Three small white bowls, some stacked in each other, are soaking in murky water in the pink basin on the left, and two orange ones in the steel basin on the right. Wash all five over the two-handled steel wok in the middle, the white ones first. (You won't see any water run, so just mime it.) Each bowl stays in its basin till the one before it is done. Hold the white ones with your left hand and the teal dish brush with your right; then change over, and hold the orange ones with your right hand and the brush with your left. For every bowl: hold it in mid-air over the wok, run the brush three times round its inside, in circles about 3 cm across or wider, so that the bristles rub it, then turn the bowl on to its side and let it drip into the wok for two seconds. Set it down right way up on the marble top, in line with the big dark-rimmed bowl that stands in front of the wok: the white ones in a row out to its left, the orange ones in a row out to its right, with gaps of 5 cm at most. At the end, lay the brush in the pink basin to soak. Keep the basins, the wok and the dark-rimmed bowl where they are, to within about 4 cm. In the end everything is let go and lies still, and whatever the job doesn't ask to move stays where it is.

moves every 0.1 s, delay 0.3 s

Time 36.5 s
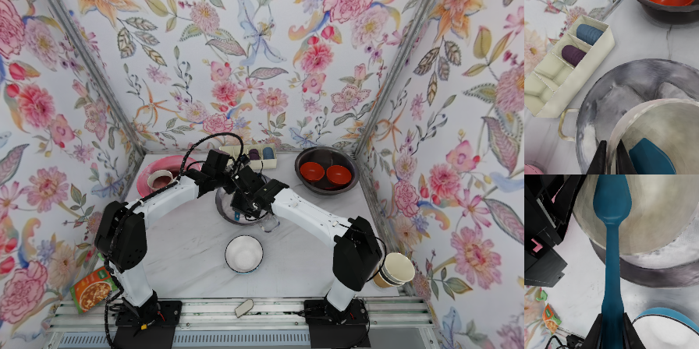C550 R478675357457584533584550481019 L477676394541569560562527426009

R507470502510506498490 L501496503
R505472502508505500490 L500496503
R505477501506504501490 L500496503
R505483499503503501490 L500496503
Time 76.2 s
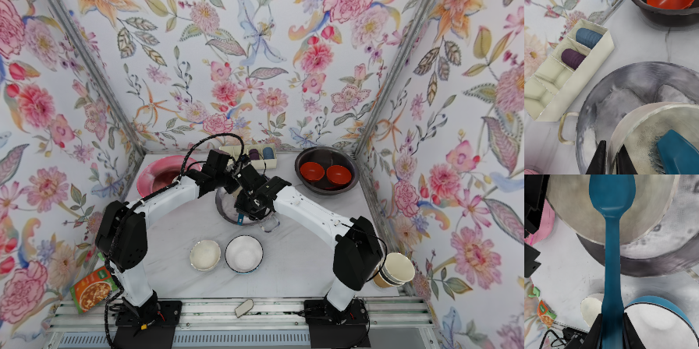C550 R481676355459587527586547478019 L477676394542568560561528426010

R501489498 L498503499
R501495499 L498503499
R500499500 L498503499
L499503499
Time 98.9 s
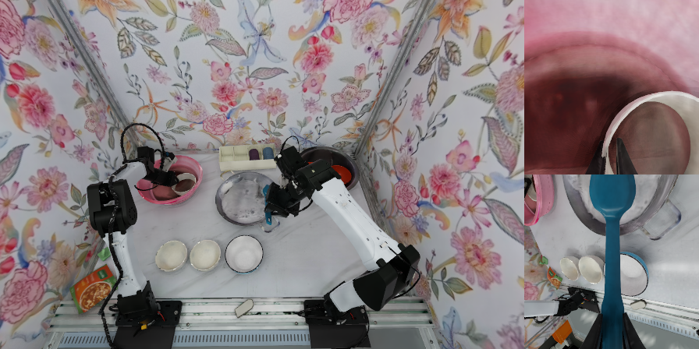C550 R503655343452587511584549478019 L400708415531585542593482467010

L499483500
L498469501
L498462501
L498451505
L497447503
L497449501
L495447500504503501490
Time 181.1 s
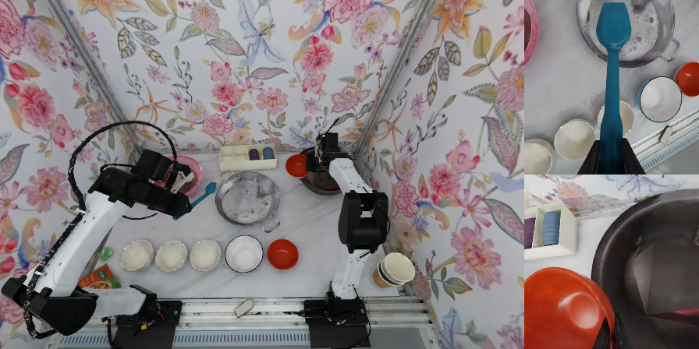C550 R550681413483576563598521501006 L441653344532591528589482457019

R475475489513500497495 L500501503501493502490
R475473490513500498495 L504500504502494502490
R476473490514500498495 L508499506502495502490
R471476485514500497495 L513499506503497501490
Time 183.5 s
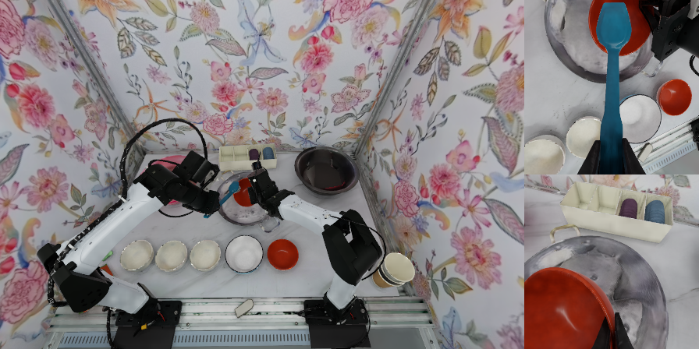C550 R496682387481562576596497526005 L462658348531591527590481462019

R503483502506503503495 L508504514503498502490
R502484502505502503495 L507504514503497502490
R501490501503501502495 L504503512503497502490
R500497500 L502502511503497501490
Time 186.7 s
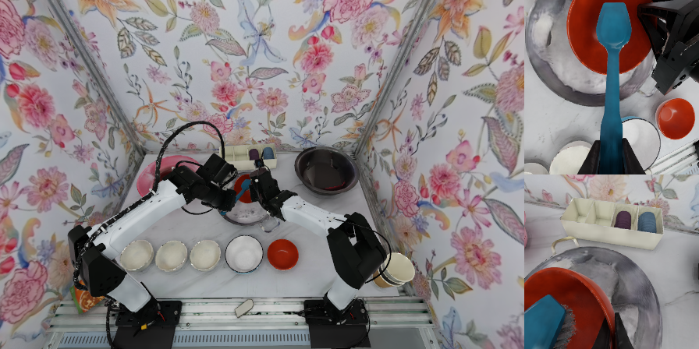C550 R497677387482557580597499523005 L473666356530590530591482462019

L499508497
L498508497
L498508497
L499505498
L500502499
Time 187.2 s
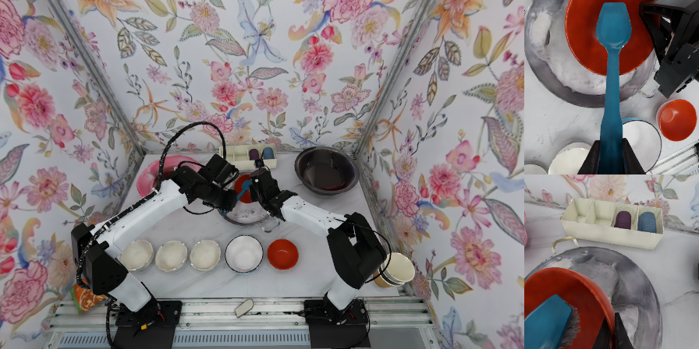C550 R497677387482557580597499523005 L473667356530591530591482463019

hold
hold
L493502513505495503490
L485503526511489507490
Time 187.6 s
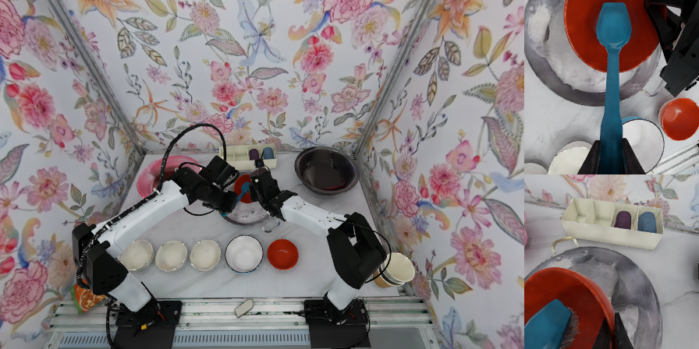C550 R497677387482557580597499523005 L472669355529591529591483463019

L500501530512493500490
L518499529511500492490
L522497523509503490490
L526500508501508489490
R498500499 L529503495495513488490
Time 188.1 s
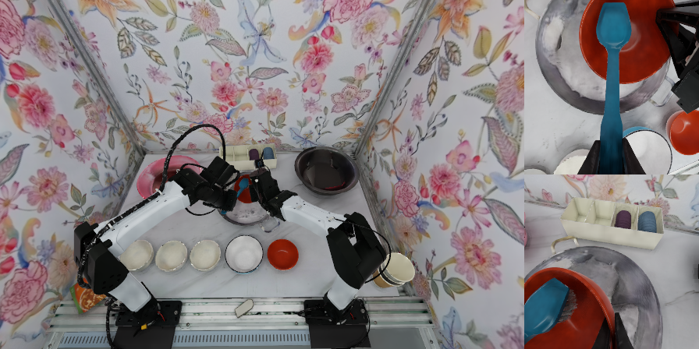C550 R497677387482557580597499523005 L472670360526590536593487466019

R498500498 L518507479488513493490
R497500498 L506509468484511498490
R496498499 L500508469485509501490
R496497499 L484511477487503509490
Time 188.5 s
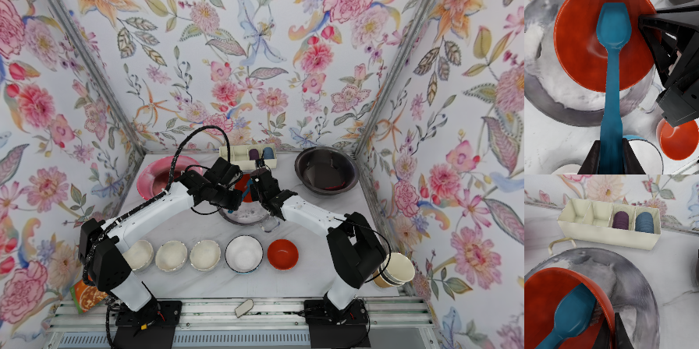C550 R498677388483557580598498522005 L478673360535588533590479461019

R497497500 L472514485490497515490
R498496501 L466507499498492518490
R499495502 L462500511505488519490
R500495502 L474487524513488511490
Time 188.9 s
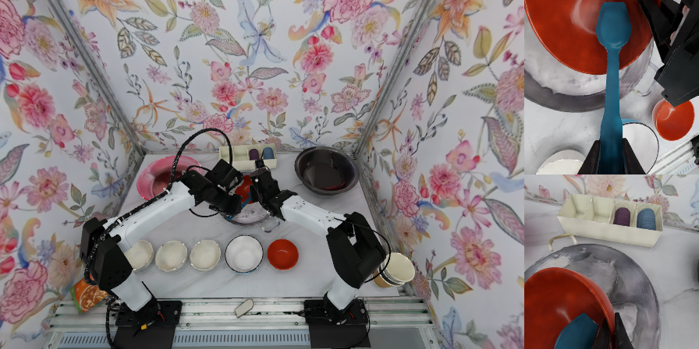C550 R497678387483559579597498523005 L477675355533592521589477461019

R501496502 L485477533519489504490
R502497502 L504478532518495495490
R503499501 L520478529515501488490
R503501499 L518481523512502488490
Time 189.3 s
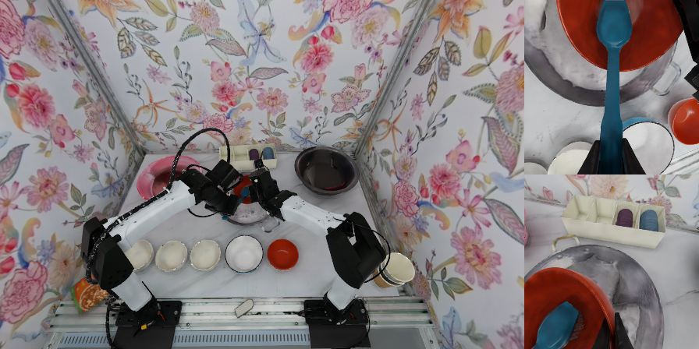C550 R496677387481558579597499524005 L472676356523594526593487465019

R502501498 L521489507504507488490
R500502497 L525495493497512487490
R498502497 L516500479490512492490
R498502497 L505505468484511497490
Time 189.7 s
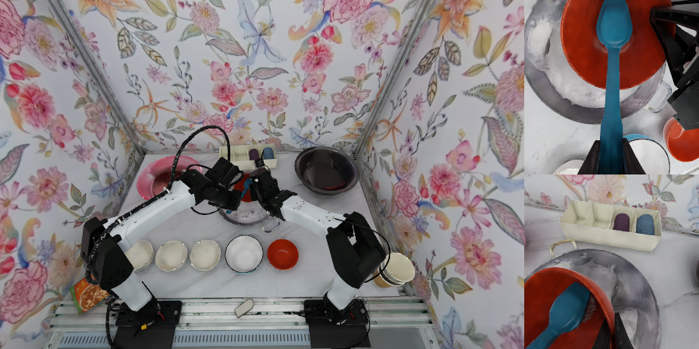C550 R497676388483556581598498522005 L475673361529589534592484464019

R497501497 L499506469485509500490
R498499499 L485510477487502508490
R499497500 L473512486491497514490
R500496501 L466505500499492517490
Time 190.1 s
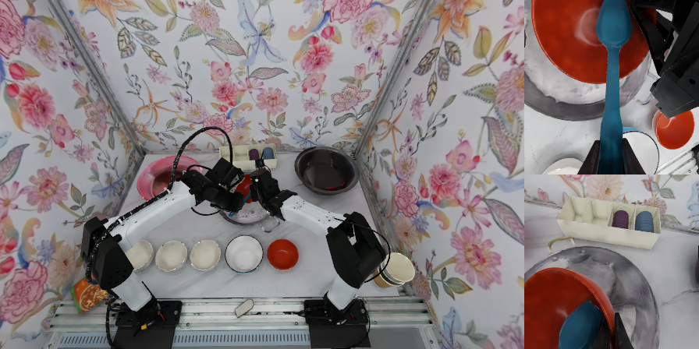C550 R497678388483558580597498522005 L478674357535590525589477460019

R501496502 L463498513506488518490
R502496503 L476485526514488510490
R502496502 L488475535520489502490
R503498502 L507476532517496493490
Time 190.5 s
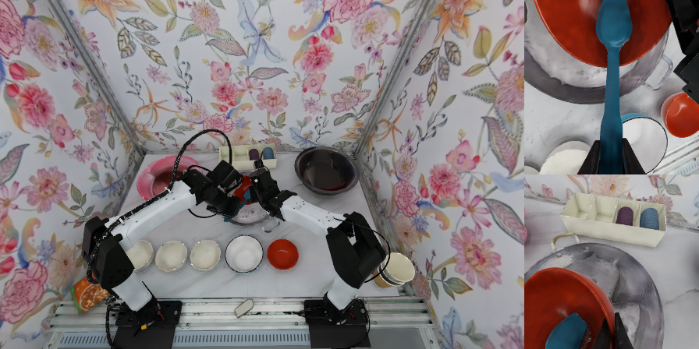C550 R496678387481559579597498524005 L473677354526594521591483463019

R503499501 L522477529515502486490
R503501499 L519481522512503488490
R502502499 L521489505503507488490
R499502497 L525494491496512487490
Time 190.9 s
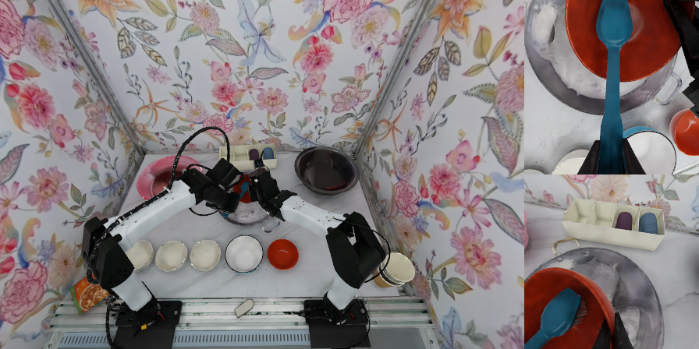C550 R496677388482557580597499523005 L473674360525592531593487465019

R498502497 L515499478489512492490
R498502497 L503505467484511498490
R497501498 L497506469485508501490
R498500499 L483509478488502509490
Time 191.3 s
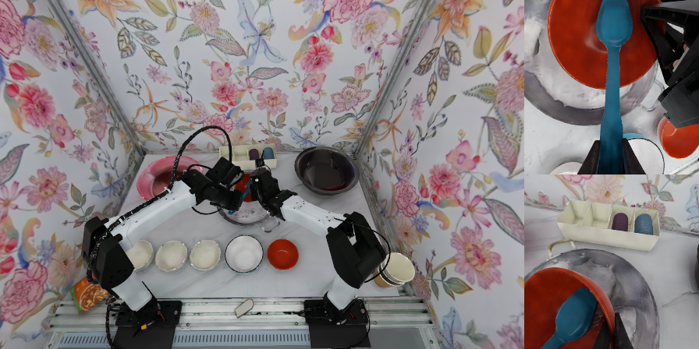C550 R498677388484556581598498521005 L478674360533589531590480461019

L472511488492496515490
R500497501 L466504503500491517490
R501497502 L464497515507488517490
R502497502 L477484527515488509490
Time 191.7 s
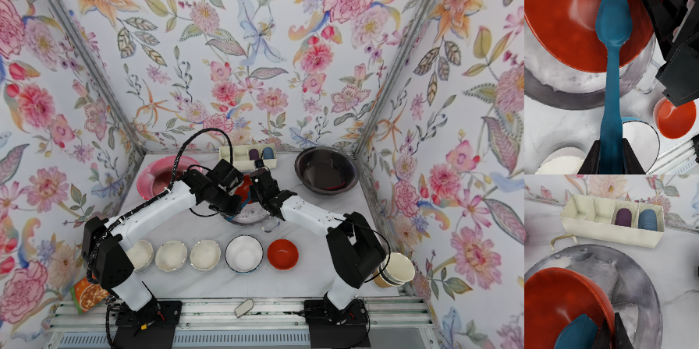C550 R497678387482558579597498524005 L476676354532593520589478461019

R502497502 L490474535520490501490
R503498502 L508475532518496493490
R502499501 L523477529515503486490
R502502499 L520480522511503487490
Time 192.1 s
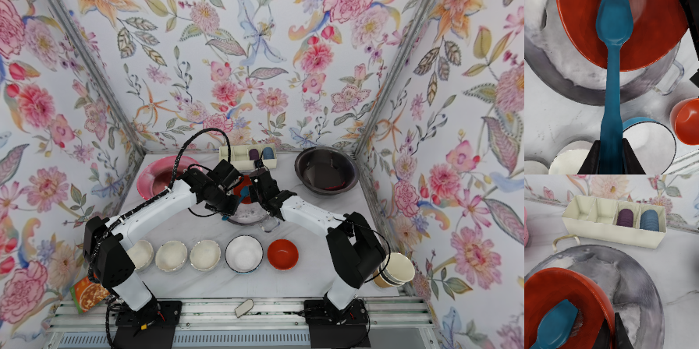C550 R496677387481558579597499524005 L472676356522594525593488465019

R501503499 L521488504502508487490
R499504498 L523494490495512487490
R497504497 L513500477489511493490
R497504497 L500506467484510499490
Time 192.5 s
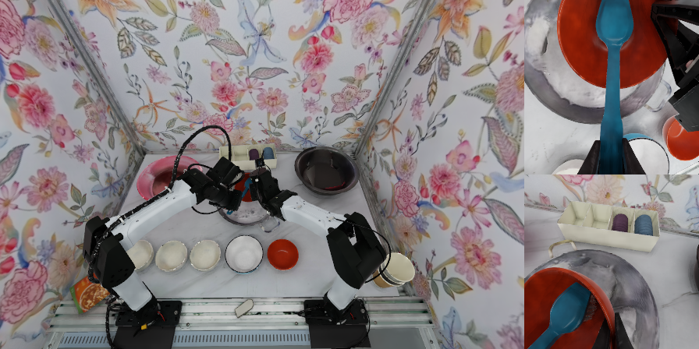C550 R498676388484556581598498521005 L476674361529590533592484463019

R497503498 L495507468485508502490
R497501499 L483509478488502508490
L477509488492498512490
L474509493495496514490
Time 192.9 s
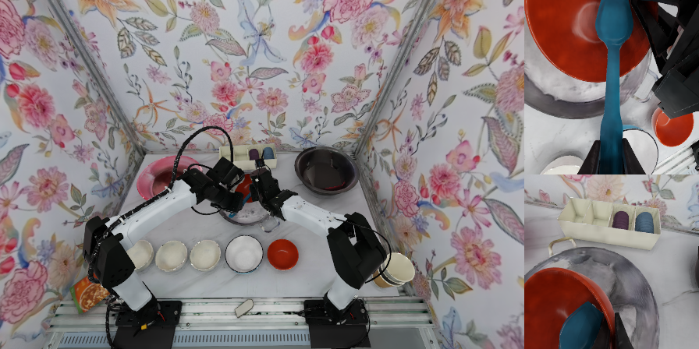C550 R497677388483557580597498523005 L478674357534591523589477460019

R502498503 L484490500503496506490
R502498503 L492473505511496499490
R502498503 L494472505511496498490
R503499503 L494474505510497497490
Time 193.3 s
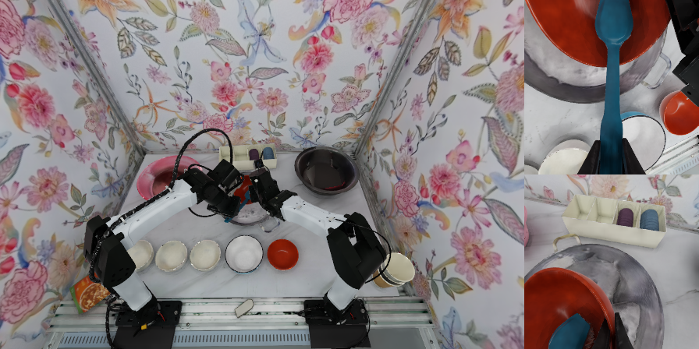C550 R496678387481558579597499524005 L474677353528594518590480461019

R503501502 L496481502507498498490
R504502501 L497488501504499499490
R504502501 L496490501503499500490
R503502500 L497490500503499500490
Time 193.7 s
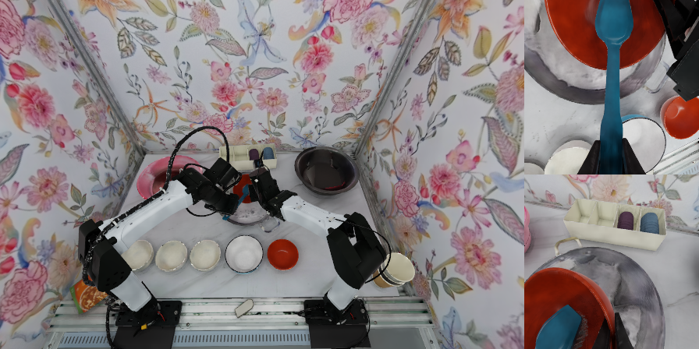C550 R496677387480557580597499524005 L473673355528593524591482463019

R502502500 L497490500
R501502500 L498491499
R501502500 L498493499
R501502499 L499497500
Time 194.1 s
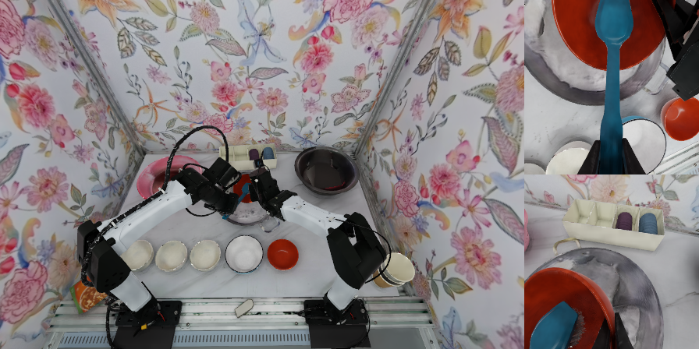C550 R496676387481557580597499524005 L473672355528592526591483463019

R500502499
R500502499
R501502499
R501502500
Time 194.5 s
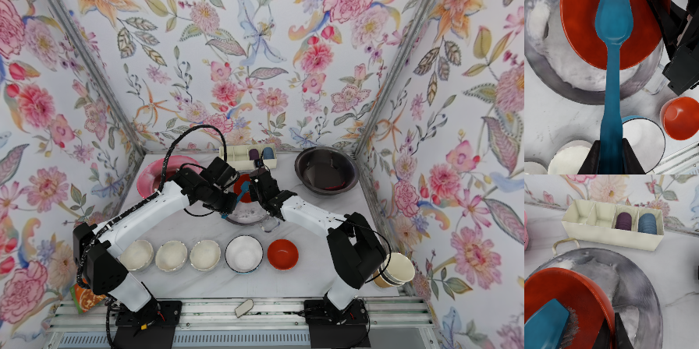C550 R496676387481557580597499523005 L472670355528592528591483463019

R501502499
R500502499
R500502499
R500502499
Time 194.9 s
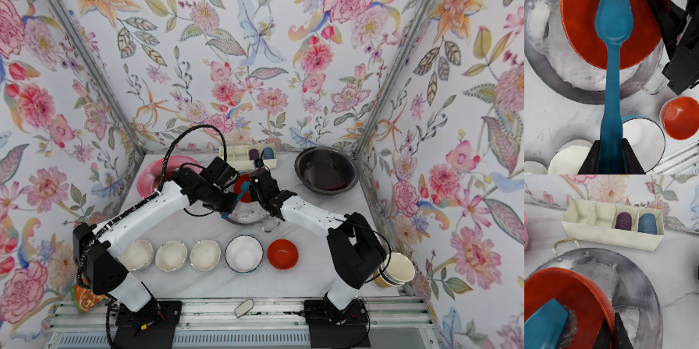C550 R496676387481557580597499523005 L472670355528592528591483463019

R500502499 L492490495498501501490
L484478489497501502490
L486480490497501502490
L478481484496502502490
L469483478495502503490
L470485479495502503490
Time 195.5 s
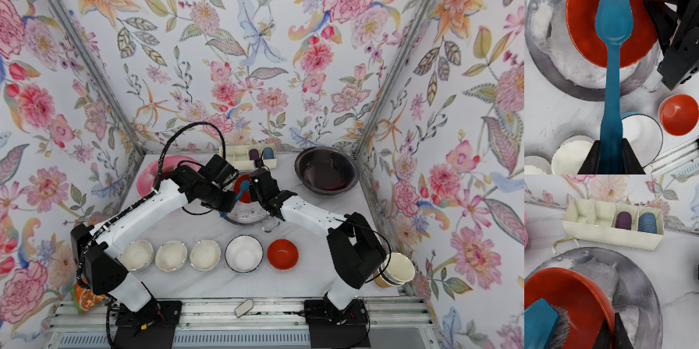C550 R496677387482557580597499523005 L471666354528592528591484463019

R499497502506498496495 L468481478497502501490
R499493505511496492495 L466482477498503500490
R498491505513495491495 L470487479498502500490
R495484506517493490495 L480494484497502500490
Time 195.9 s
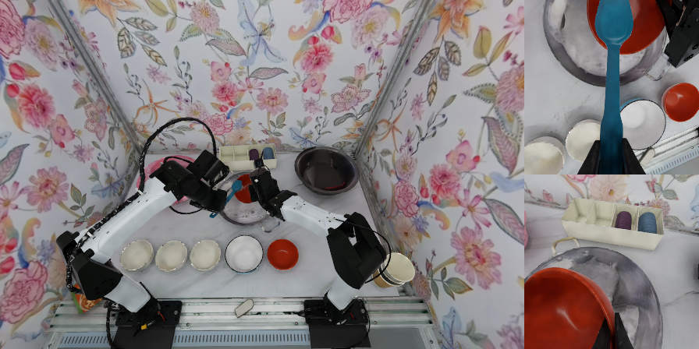C550 R497677387482557580597498523005 L464660350525593525592485464019

R492479507520491488495 L491504489496503501490
R492476507523490487495 L496510494495503501490
R491472508525490486495 L498510497496502501490
R491469507526490486495 L498510497496502501490
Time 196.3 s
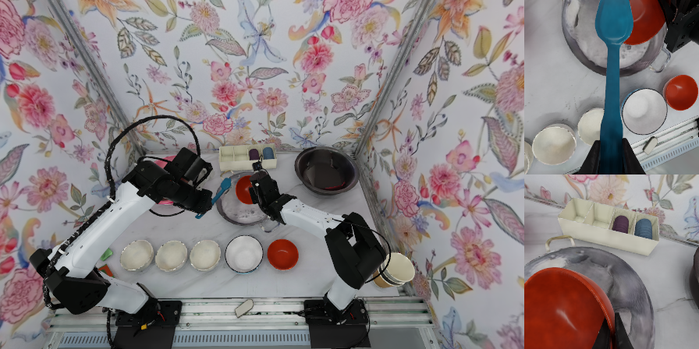C550 R497678388484552584596487527005 L456653345526592528592485463019

R490467507527490486495 L498510497496501501490
R489467506528490487495 L498509497497501501490
R489468505528489486495 L499506499
R488470504528489486495 L500503499
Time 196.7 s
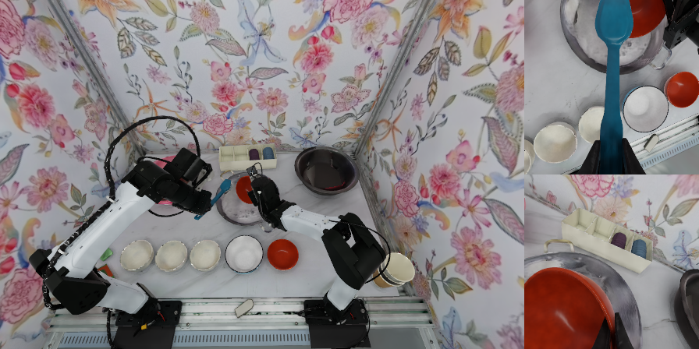C550 R496676389482542589590471531005 L456654345526593527592485463019

R486472503527489486495
R485476502526489485495
R485479500525489486495
R487482499520491489495
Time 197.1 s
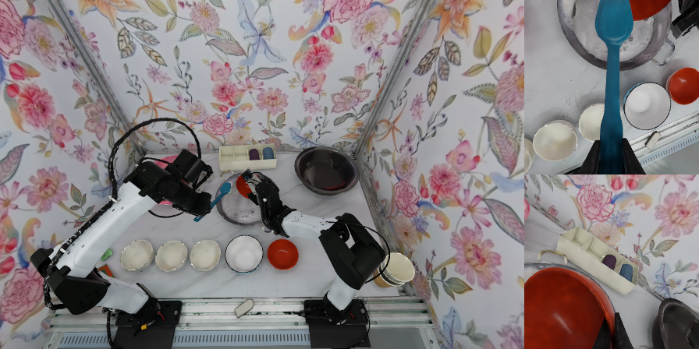C550 R495670390478522595580449530005 L455656344525594524591485462019

R488482498520491490495
R488481498521490490495
R489484498519491491495
R489487497519491489495
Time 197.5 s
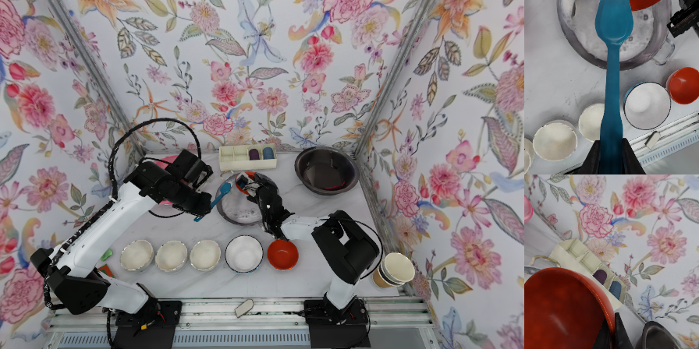C550 R492667390472508596570433526005 L455656344525594524591485462019

R490487496520491488495
R492489497517492491495
R494491497512494494495
R495491497509496497495
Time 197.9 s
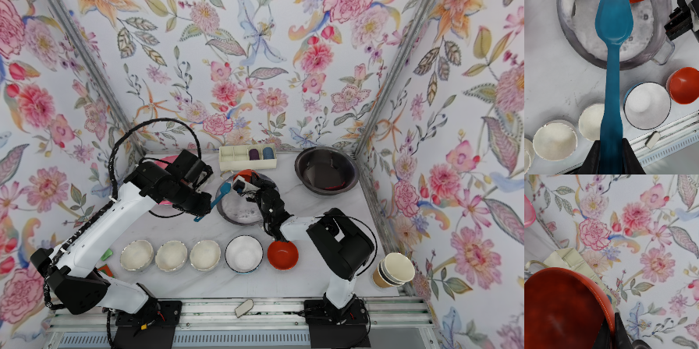C550 R490664389465497594561423520005 L455656344525594524591485462019

R496492497507497499495
R496494498505497500495
R497497498504497500495
R497498499503498500495
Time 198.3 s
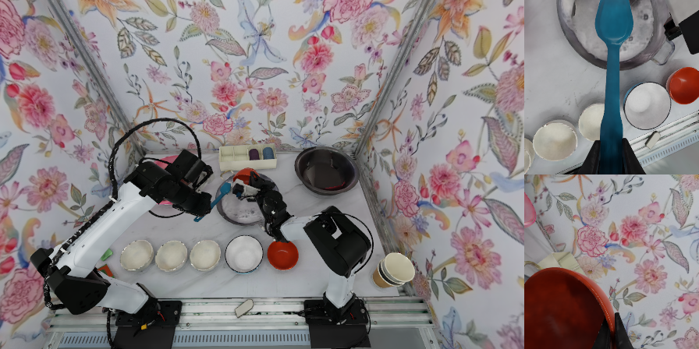C550 R489663389462492592555418516005 L455656344525594524591485462019

hold
hold
hold
hold
